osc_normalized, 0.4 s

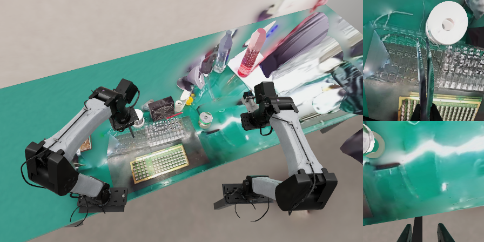R 251 -301 177, 24 3 -97, 15 -99 0, 30. L 268 199 162, 15 1 -99, 42 -91 5, 11. Camera -110 -3 895, 47 -3 -88, -3 -100 2

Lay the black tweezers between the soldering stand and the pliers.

[0.000, 0.000, 0.000, 0.000, 0.000, 0.000, 0.35, 0.156, 0.689, 0.163, 0.038, -0.075, -0.001, 1.00]
